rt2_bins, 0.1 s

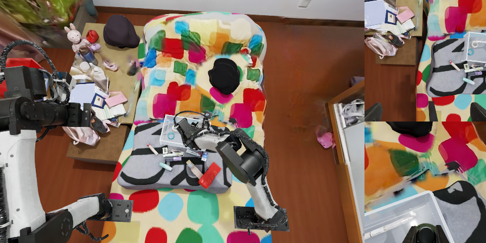R 402 -90 131, 66 -37 -65, -47 -88 3, 20. L 276 352 478, 45 -1 -89, -1 -100 0, 94. Camera 26 17 1016, 41 1 -91, 5 -100 1

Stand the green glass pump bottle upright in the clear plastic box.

0 125 127 116 123 128 128 233 128 128 128 128 128 128 0
